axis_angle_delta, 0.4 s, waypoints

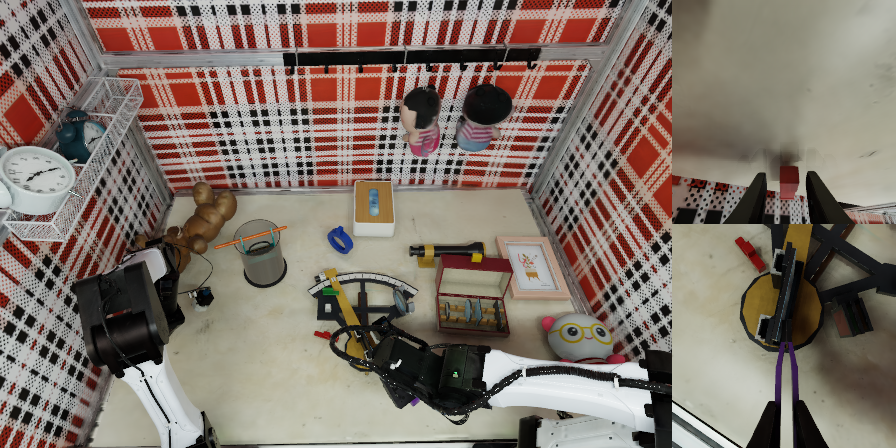R 150 -57 104, 40 25 -88, 54 -84 1, 15. L 285 470 24, -21 30 -93, -82 -57 0, 26. Camera -124 52 898, 64 0 -77, -1 -100 -1

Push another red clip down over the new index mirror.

right position: 0.0 0.0 -0.1; rotation: -0.68 -0.73 -0.09 0.2; gripper: 0.0
left position: -0.1 0.0 -0.2; rotation: -0.49 -0.20 -0.85 0.6; gripper: 2.7
